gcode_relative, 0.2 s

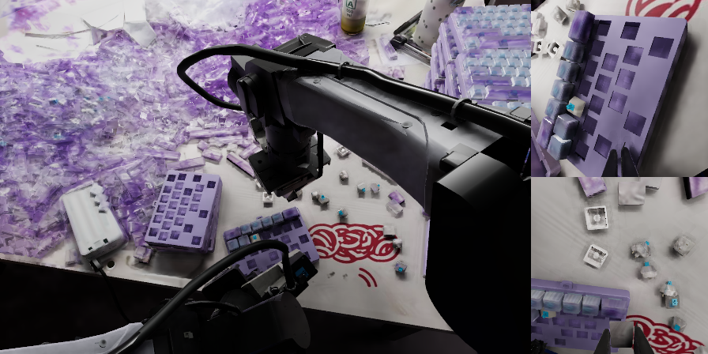R 314 55 76, 1 0 -100, 61 -79 0, 15. L 181 91 27, 68 -5 -73, -56 -68 -48, 2. Camera 52 14 571, 49 14 -86, 16 -98 -7

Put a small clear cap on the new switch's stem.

T1 G91 G1 X-20.7 Y13.9 Z0.0 A0.1 B0.3 C-1.6 S11.3
T2 G91 G1 X0.0 Y0.2 Z-0.5 A-0.1 B0.4 C0.0 S1.8
